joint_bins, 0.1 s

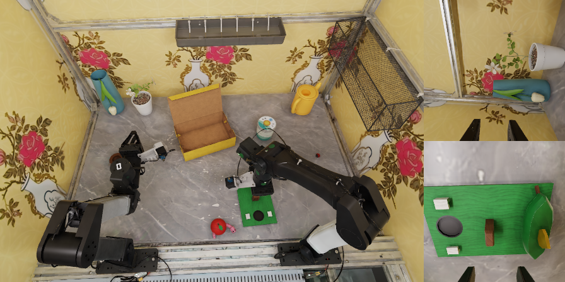R joints 38 86 62 -64 0 -55, 206 -146 102, 2 1 -100, 100 5 2, 36. L joints -8 80 17 64 -10 91, 382 282 203, 100 4 2, 2 2 -100, 23. Camera -122 11 919, 55 0 -84, -3 -100 -2

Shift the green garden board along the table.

128 128 127 128 128 128 103 128 128 128 128 128 128 70
